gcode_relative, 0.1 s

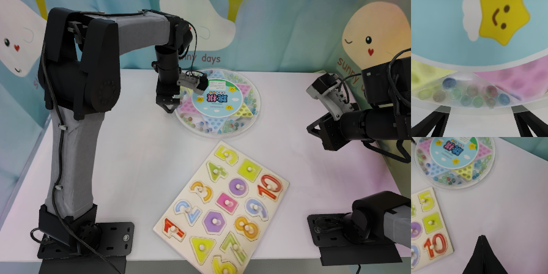R 213 -224 122, 48 28 -83, 50 -87 0, 0. L 409 138 17, 0 5 -100, -100 3 0, 92. Camera -59 55 546, 52 -4 -86, -4 -100 2

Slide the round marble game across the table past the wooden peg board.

T2 G91 G1 X-1.4 Y-19.0 Z-0.1 A-0.2 B0.1 C-0.2 S92.0
